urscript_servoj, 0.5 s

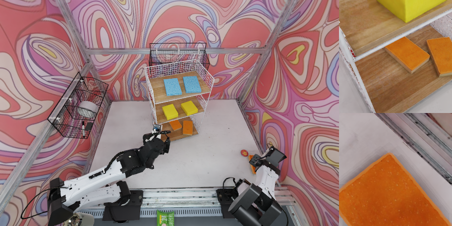R joints -48 49 20 -25 -1 -2, 158 -471 63, 40 -42 -81, -71 -70 1, 60. L joints -60 55 45 -24 -38 -22, 238 104 247, 87 -25 -44, -28 -96 -2, 90. Camera -132 57 884, 64 -1 -77, -1 -100 0
servoj([-0.8305, 0.8574, 0.3480, -0.4376, -0.0200, -0.0391]) # right
rq_move(87) # right
servoj([-1.0420, 0.9637, 0.7908, -0.4192, -0.6712, -0.3756]) # left
rq_move(4) # left

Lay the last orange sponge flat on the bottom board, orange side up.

servoj([-0.9920, 0.8080, 0.3589, -0.4927, -0.2200, -0.3087]) # right
rq_move(0) # right
servoj([-0.9145, 0.8364, 0.7446, -0.4460, -0.5281, -0.2759]) # left
rq_move(1) # left
